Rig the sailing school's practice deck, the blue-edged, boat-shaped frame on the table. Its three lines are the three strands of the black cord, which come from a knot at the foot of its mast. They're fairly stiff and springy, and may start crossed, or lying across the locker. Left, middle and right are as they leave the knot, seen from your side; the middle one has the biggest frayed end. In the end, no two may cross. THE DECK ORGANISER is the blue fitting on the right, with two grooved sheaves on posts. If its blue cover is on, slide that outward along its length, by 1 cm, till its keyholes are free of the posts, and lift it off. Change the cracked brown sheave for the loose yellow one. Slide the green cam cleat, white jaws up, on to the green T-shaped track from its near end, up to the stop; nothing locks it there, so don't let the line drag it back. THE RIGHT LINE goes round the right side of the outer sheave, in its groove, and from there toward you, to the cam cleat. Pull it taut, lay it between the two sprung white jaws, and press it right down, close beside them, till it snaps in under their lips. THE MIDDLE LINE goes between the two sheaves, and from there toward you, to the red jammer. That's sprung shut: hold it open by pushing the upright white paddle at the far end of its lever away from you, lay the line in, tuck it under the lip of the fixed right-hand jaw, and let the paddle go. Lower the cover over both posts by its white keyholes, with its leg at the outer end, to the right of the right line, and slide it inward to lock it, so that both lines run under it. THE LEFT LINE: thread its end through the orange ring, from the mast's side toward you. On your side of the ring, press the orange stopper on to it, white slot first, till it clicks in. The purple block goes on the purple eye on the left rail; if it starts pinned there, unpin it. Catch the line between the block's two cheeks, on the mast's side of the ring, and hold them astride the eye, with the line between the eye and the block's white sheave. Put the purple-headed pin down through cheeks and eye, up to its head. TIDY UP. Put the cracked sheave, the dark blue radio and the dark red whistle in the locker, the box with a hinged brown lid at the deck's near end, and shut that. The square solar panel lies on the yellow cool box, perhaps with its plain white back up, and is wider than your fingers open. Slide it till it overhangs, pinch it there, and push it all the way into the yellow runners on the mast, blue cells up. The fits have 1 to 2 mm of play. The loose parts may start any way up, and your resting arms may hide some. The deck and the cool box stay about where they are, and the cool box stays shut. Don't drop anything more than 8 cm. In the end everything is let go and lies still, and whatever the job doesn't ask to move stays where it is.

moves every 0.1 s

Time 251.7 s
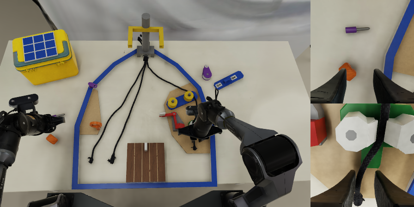C565 R549709310500599486600500503021 L413680313492593536598500521030

R501499510503500500500
R501500505
R501500501
hold
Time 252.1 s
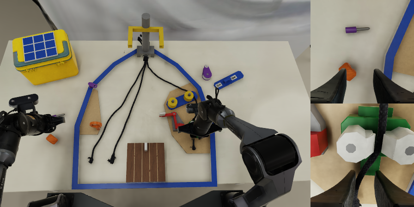C565 R549709312500599488600500504021 L413680313492593536598500521030

hold
R498499498500500500512
R496498498500500500512
R494498498500500500519
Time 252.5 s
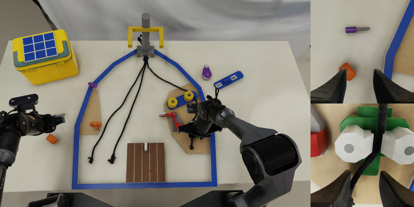C565 R549709312500599488600500503036 L413680313492593536598500521030

R492497497500500500513
R485479501501500499507
R479460506502501498500
R469460509504502497500
